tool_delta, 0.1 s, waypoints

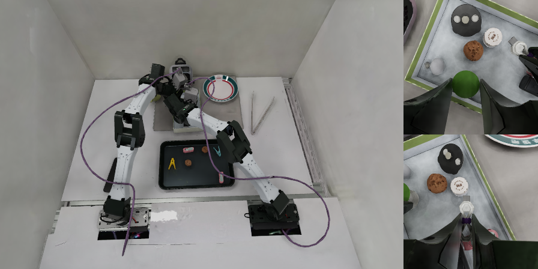R -42 913 672, 27 52 81, 95 1 -33, 12. L -114 903 731, 65 68 34, 47 -2 -88, 34. Camera 969, 1 87 50, 100 -1 0

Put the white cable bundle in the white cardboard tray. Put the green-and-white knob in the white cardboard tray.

R495510515495504500488 L497504511497504502483
